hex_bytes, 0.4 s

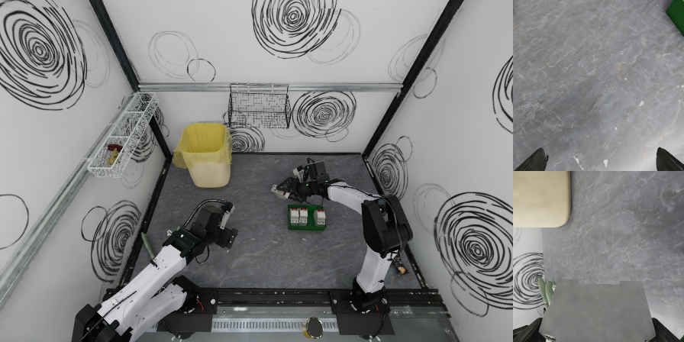R 123 775 535, -76 59 27, 61 79 -1, 72. L -113 753 352, 32 77 55, 87 -1 -49, 81. Camera 888, 0 76 65, 100 0 0

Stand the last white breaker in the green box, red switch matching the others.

79586F6A96DE824B62AAC800800800800800800236
